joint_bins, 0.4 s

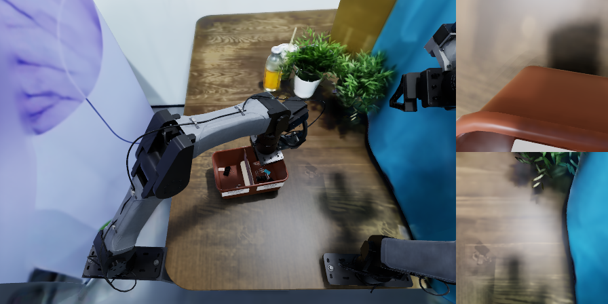R joints -13 77 98 -83 -6 -12, 277 -356 322, 49 0 -87, 0 -100 0, 89. L joints -54 134 117 -67 -8 19, 301 -67 66, 17 0 -98, -94 -30 -16, 8. Camera -73 4 667, 55 5 -84, 3 -100 -4

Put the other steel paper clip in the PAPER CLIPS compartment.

128 128 128 128 128 128 251 128 131 126 134 129 128 16
